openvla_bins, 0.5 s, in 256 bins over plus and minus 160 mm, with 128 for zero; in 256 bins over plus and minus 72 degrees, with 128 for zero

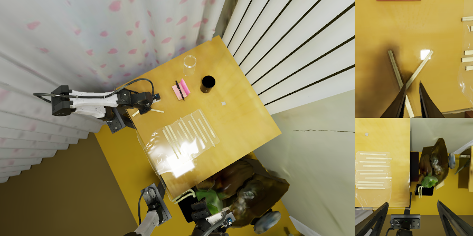R 134 381 644, 42 -8 90, 50 85 -15, 92. L -174 -70 969, 32 8 94, 40 89 -21, 23. Camera 1004, 0 -16 -99

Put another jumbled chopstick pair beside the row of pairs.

128 128 128 128 128 128 255 122 121 145 128 121 117 60
